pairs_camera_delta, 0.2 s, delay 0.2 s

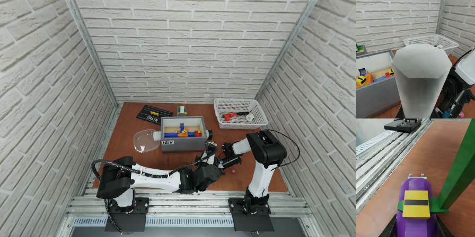R 174 315 841, -88 47 9, -33 -72 61, 44. L 155 159 690, 40 -54 74, 91 31 -27, 20. Camera 865, 2 -65 -76

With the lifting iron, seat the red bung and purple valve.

R: position x=+0 y=+3 z=-1 rotation rx=-0.3 ry=+0.0 rz=-0.5 grip=-5 | L: position x=+0 y=+0 z=+0 rotation rx=+0.1 ry=+0.0 rz=-0.3 grip=-14
